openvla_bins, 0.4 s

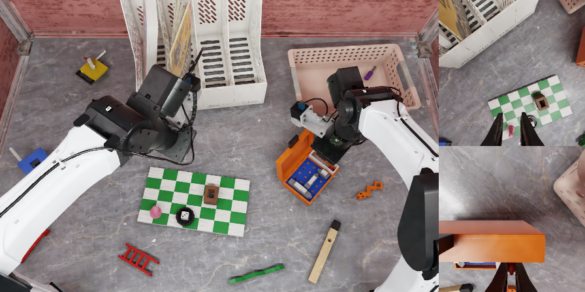R 241 13 856, -9 35 93, 68 -67 31, 9. L -80 -18 733, 21 3 98, 86 46 -20, 20. Camera 847, -1 -42 -91

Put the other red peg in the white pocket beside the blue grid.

128 132 139 128 128 128 0 128 128 128 128 128 128 60
